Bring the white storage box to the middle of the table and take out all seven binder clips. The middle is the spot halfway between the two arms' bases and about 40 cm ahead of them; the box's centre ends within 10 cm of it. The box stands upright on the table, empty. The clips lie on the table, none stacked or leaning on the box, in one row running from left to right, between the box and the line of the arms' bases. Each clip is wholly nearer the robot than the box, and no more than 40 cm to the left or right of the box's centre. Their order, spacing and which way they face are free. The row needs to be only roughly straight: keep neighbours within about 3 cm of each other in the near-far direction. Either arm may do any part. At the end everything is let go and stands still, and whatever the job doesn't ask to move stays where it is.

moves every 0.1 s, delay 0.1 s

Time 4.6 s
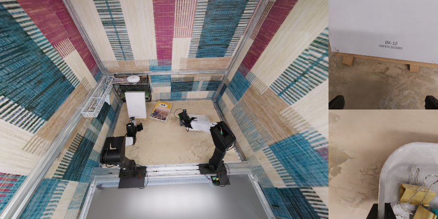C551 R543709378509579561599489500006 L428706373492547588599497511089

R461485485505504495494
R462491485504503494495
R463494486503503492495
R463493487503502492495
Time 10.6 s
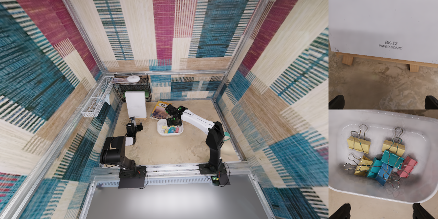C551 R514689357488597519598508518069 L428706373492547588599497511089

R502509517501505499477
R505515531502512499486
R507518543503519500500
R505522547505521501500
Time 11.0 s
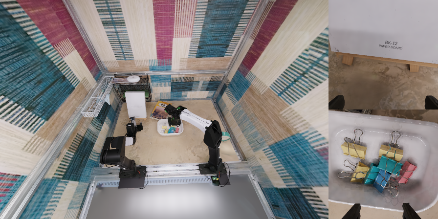C551 R514693360490598519599507515046 L428706373492547588599497511089

R502526545507521502500
R498532535506515502500
R495535528506509502500
R498532518504505501500
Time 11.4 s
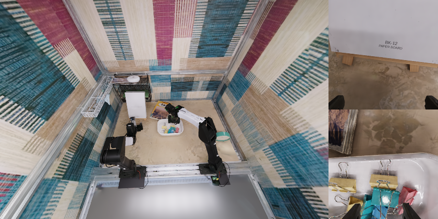C551 R515705373495597523600506496046 L428706373492547588599497511089

R502530511502503500500
R503524508
R503519507
R503513505
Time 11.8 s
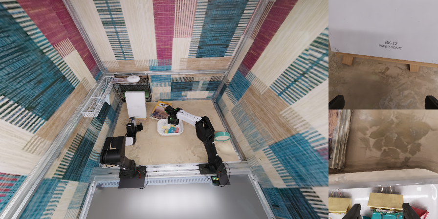C551 R515713376495597525600507495046 L428706373492547588599497511089

R503508503
R503505502
R504504502
R505504501
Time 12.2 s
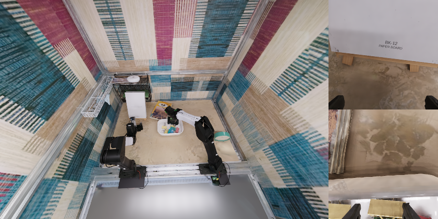C551 R514715377494596526600508494046 L428706373492547588599497511089

R505504500
R505504500499502498462
R504502500499501498462
R502501499499501499481
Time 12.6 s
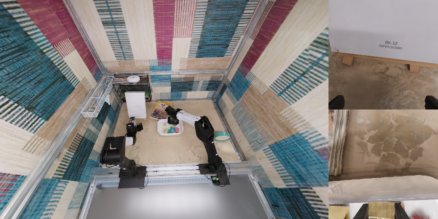C551 R515716378494596526600507494023 L428706373492547588599497511089

R501500499499501499490
R499491507513502499490
R496482515527503499490
R497476515539504498490
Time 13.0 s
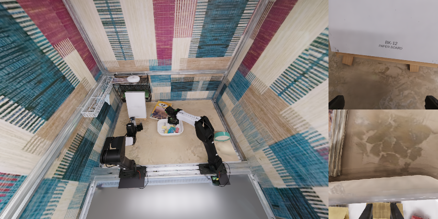C551 R515716378495596526599507493019 L428706373492547588599497511089

R497471516546505498490
R497476511541503499490
R497481505534502499490
R501481502519500498490
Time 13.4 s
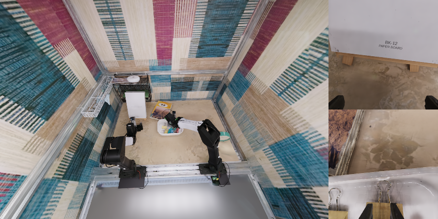C551 R515713376498580559600506494019 L428706373492547588599497511089

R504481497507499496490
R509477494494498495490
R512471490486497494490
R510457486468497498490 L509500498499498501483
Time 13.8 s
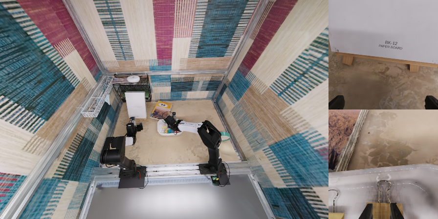C551 R517712376503577564600501494019 L428706373492547588599497511089

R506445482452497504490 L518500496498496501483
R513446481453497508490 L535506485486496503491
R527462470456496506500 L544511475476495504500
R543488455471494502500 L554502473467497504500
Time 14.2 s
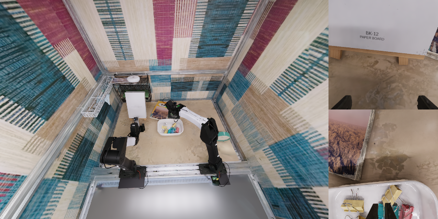C551 R518692382497592540599507491007 L437708371492553585600499510072

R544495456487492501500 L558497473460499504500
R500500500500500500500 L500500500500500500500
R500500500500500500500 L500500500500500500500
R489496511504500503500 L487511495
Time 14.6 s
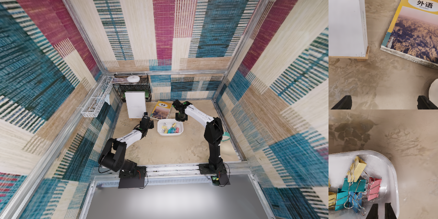C551 R531694374501598521599501490007 L453703371496565576600499505072

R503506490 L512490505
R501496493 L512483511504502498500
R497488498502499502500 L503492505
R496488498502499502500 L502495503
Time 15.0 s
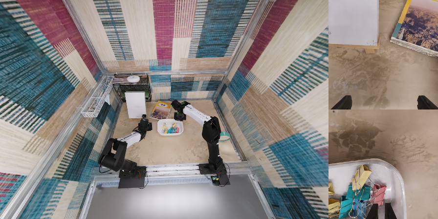C551 R530698375503598519599499490007 L453705370496566575600501505072

R496488498502499502500 L501495503
R493488497501487501539 L501495503
R489488496500474499539 L500496502
R483488494499458498522 L501498500
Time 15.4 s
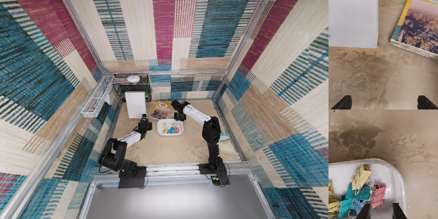C551 R530698375503598519600498494034 L453704371496565576600500505072

R479488492498448498500
R477493491497443498500
R478499490496442497500
R480507491495443497500
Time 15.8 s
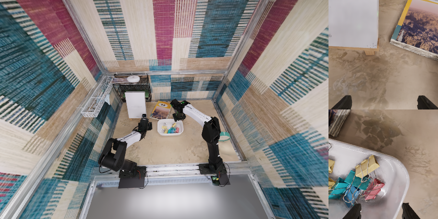C551 R527695373498598518593496537045 L453704371496566575600500506072

R481515492493443496500
R481531497494459498500
R481543501496474500500
R485545499496486501500
